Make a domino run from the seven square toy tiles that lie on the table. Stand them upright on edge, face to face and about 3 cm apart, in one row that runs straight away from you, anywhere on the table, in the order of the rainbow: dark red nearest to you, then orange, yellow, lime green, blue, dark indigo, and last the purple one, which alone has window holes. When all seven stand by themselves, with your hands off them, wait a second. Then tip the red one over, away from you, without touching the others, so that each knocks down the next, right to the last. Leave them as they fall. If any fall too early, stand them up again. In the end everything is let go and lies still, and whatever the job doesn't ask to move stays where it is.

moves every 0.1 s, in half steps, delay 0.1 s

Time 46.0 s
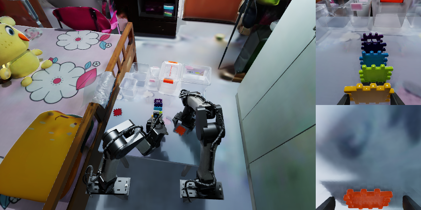C557 R538733358483596476583500444081 L500722374504529596600501496048

L514504513507500493490
L514500511506502491490
L514494511508500491490
L511496508508500491490
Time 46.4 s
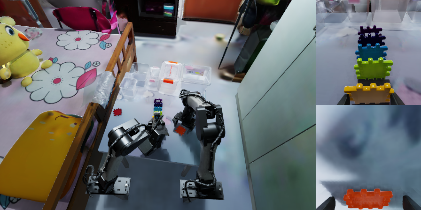C557 R538733358483596476583500444081 L501726374504530595600502496048

L509500506505500493490
L506502503
L506502503
L506502501
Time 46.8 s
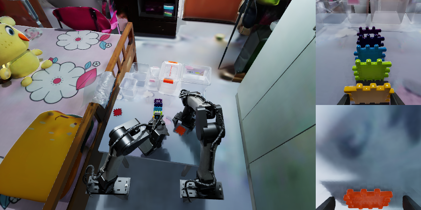C557 R538733358483596476583500444081 L502726375504529596600500496048

L506502501
L506502501
L504502503
L504502501
L504502501
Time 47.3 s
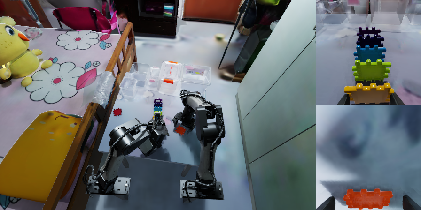C557 R538733358483596476583500444081 L502726375504528596600500496048

hold
hold
hold
hold
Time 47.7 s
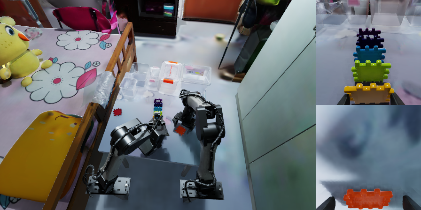C557 R538733358483596476583500444081 L502726375504527596600499496048

R500500500500500500492 L500502500500500502535
R500500500500500500492 L500502500500500502535
R500502500500500500484 L500496502500500500522
R500500500500500500484 L501482504
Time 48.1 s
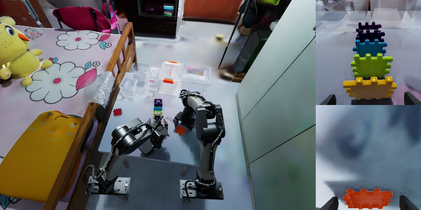C557 R538733358483596476583500444071 L502729375504530595600501495081

R500502500500500500484 L503474493505500495500
R500502500500500500484 L504468480505500495500
R500502500500500500484 L498452459505498495500
R500502500500500500484 L495436442505498497500
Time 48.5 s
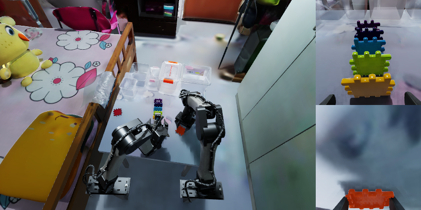C557 R538733358483596476583500444049 L502729373505530595600502494081

R500496502500500500484 L483430454498500502500
R499488504500500500492 L470436474491502506500
R498476508500500500492 L447454492478508518500
R498466508498500500492 L431474501468518528500
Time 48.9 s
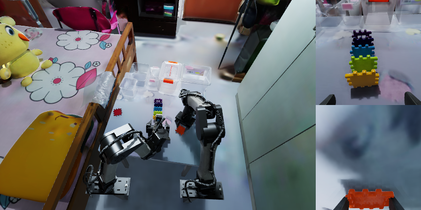C557 R538732359483596477583501444048 L503719367510531594599502489081

R504458509513498494490 L420492505458524537500
R508456510527496487490 L422504501453532542500
R507438505545494478490 L429514496450538545500
R504428509561494471490 L439510498451542543500
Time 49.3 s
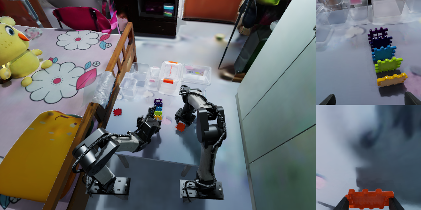C557 R537725360485598484584504446048 L490714370510549587597512482081

R497424507567496470490 L445502501454544540500
R490426510569498471490 L445498501454546536500
R480432510569502473490 L443498501454546536500
R474438509569504473490 L441496499455546534500
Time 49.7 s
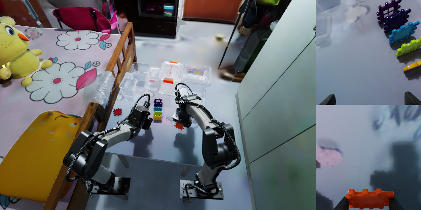C557 R534712356496599513589509454048 L479715374511570570590523463081

R462442515572508475490 L443500499455546534500
R455444520576510476490 L440512496452544537500
R445450530581510479490 L436524492448544539500
R436454536585510484490 L435524489448544537500
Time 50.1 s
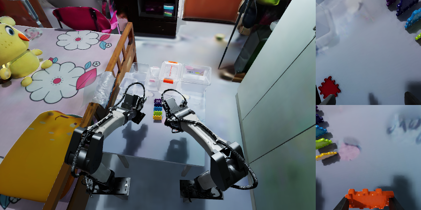C557 R525704353506591542593511464048 L469713378509584554578528444081

R427462549588506489490 L432520491448542537500
R421464558591504493490 L431518491448542535500
R423468569592502498490 L429520490448542535500
R422476574592498498490 L425520487448540537500
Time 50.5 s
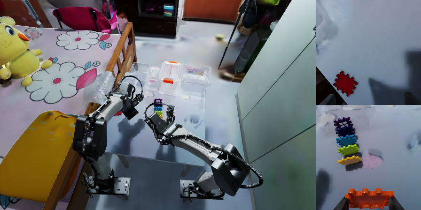C557 R511702354508570571596514476048 L459715383501594533562525425081

R438480578591498495490 L423522487448540539500
R449472574592496498490 L421524487448540539500
R469468567588496499490 L422526483448536539500
R481472557584494496490 L423528479450534537500
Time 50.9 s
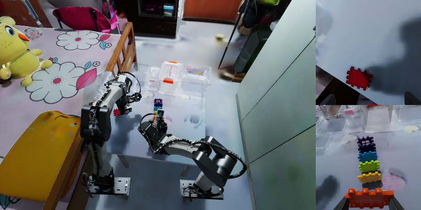C557 R502706361505544589598515488048 L451718387491598515544517412081

R494500544569492491490 L436528473455530534500
R506524532558492487490 L447530469459526531500
R519560520529496485490 L462532474469518522500
R527584509505500485490 L471536480477512516500
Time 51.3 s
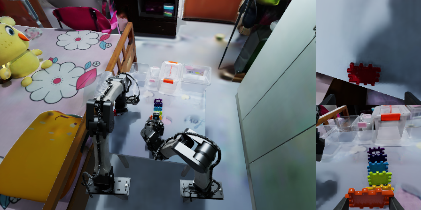C557 R498713366500526596600508498048 L444724388479598501530507405081

R529564506498504491490 L478536488484506511500
R524536505498504500490 L481532492488504510500
R518522503 L484528499490502508500
R518522503502504502490 L485524505495502507500
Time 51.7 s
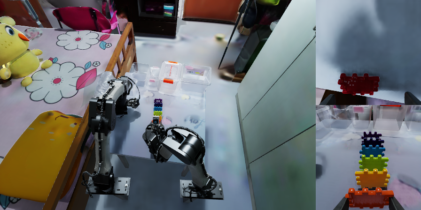C557 R501724366502529596600499498048 L443730387475597495527502404081

R518520503 L486520509495502505500
R516516503502504502490 L486516509495502505500
R516510503503504505490 L484510509497502506500
R515506505503504505490 L485508503495502505500
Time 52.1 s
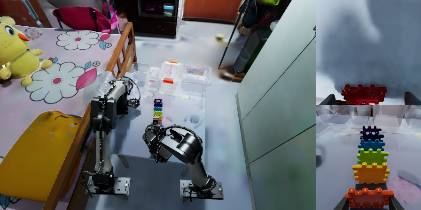C557 R501726366503531595600497498048 L443732389475597495527502404081

R515506505503504505490 L484506499495502505500
R515506505503504505490 L482504497495502505500
R515506505503504505490 L483504493493502505500
R515506505503504505490 L483504493493502505500
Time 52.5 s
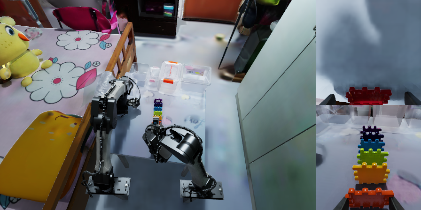C557 R501726366503530595600497498048 L443733390475597496527503404081

R514506503503504505490 L483504493495500505500
R508504500 L483504491493500505500
R507504497 L490502490495500505500
R505504497 L496502491495500503500
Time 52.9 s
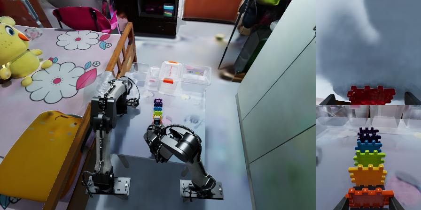C557 R502726367504529596600500496048 L441733391474596495526502404081

R504504499 L498500489
R502504498 L500500492
R502504498 L502500492
R502504498 L501500494
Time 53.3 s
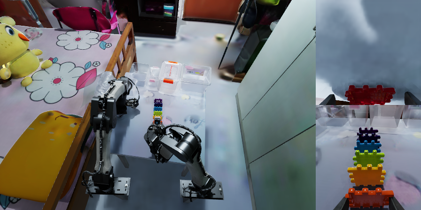C557 R502726367504529596600500496048 L441733390473596494526502404081

R502504498
R502504498
R502504498
R502504498
R502504498
R502504498
R502504498498500498534 L502500498500500500492
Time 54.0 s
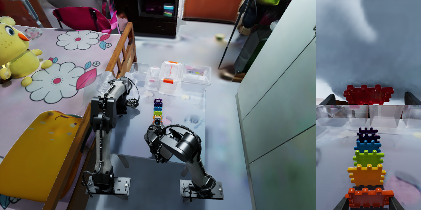C557 R503726367504529596600500496048 L441733390473596494526501404081

R502504498498500498534 L502502498500500500492
R500500500500500498522 L502502498498500500484
R495488503 L502502498500500500484
R495480493 L502502498500500500484
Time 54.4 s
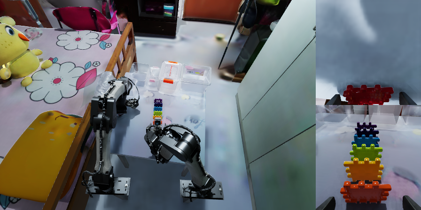C557 R503728366504530595600498496081 L441733390473596493526501404065

R494476480 L502502500500500500484
R494460460 L500500502500500500484
R493440444505500505500 L500500502500500500484
R503418452503500507500 L501494504500500500484
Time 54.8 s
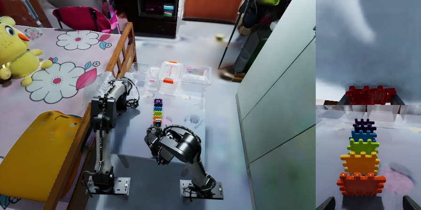C557 R504728362505532595600496496082 L441733389473596493526500404048

R523414466497502506500 L501486504500500500492
R565420482487504502500 L500474508500500500492
R594430486478504498500 L500462512502500500492
R618446492470500496500 L515454519514490489490
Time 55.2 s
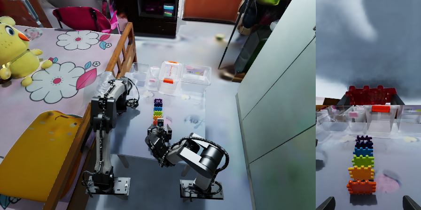C557 R508713358504531595600502495082 L441732389473596492526500404048

R616460492466494495500 L527454518525482476490
R612478491463488493500 L551442518544468464490
R606488490459482490500 L573422524563458451490
R602492491459478490500 L584406531574452447490
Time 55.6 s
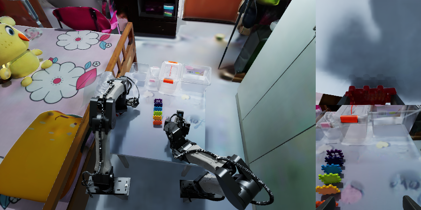C557 R532702360511541590599504486082 L443730387479598495534503406048

R593482496460474494500 L589404536578452446490
R577472503468472498500 L592416528574456447490
R564468506475470501500 L596424521569458448490
R542480506481468502500 L592426518569458448490
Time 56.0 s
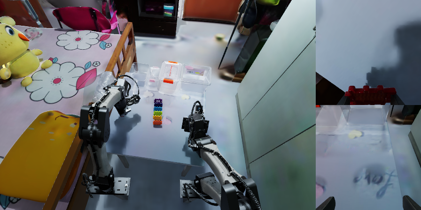C557 R555703360514559579599499483082 L452722383495598519556518419048

R529486508487470504500 L590422520569458448490
R504492511493470503500 L588418517572456447490
R489492514498474502500 L586414519572456447490
R479480516504478501500 L582414516574454445490
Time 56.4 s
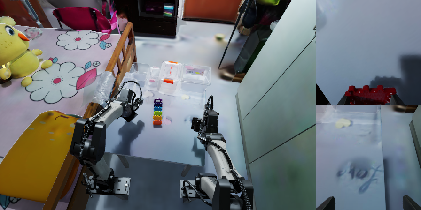C557 R564706358510569572599499487082 L463719376505592539573523435048

R478470518508482500500 L578410519576450446490
R482464517512486500500 L572410518576448446490
R484462517512486500500 L568406517578446444490
R486462518512488500500 L564404515579444440490
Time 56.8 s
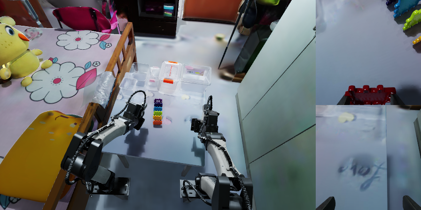C557 R563707358507570571600500491082 L474718369510579560586523455048

R486462518512488500500 L561400510582442436490
R491464517512490500500 L560398508582442433490
R493470513510494500500 L558398503581442430490
R497480507508496500500 L557406501580444426490
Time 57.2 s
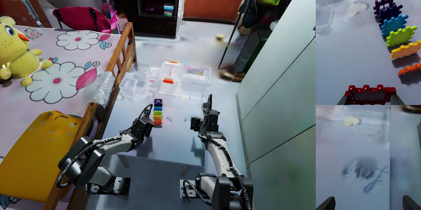C557 R561705360503569573600500495082 L484716363508559580596518478048

R499484506506500499500 L556424495576446425490
R501488504 L552452494564456433490
R501492504 L554462494557464436490
R501494504 L546470507547476446490
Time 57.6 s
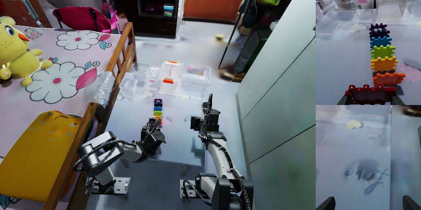C557 R561703360502567574600500496082 L495716358502536593600504496048

R501496504 L542480512537488456490
R501496504 L535492517521498474490
R502496502 L534506515508508489490
R502496502 L528500516503508493490
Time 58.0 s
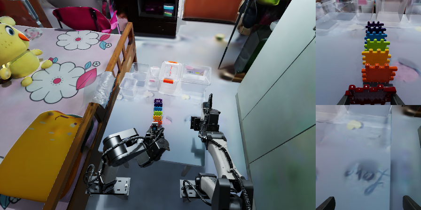C557 R561703360502567574600500496082 L499724358501528596600499500048

R502496502 L526498513503508493490
R500498502 L526492511504506491490
L522494510504504491490
L518498510502504492490
